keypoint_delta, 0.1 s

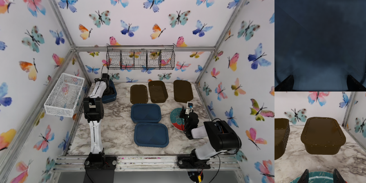R 385 793 490, 18 22 96, 98 -4 -17, 38. L -269 826 640, -11 96 27, 93 0 36, 80. Camera 906, 0 77 64, 100 0 0

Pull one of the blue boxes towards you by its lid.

R500500500504500499496500501 L503513487496503492504501497
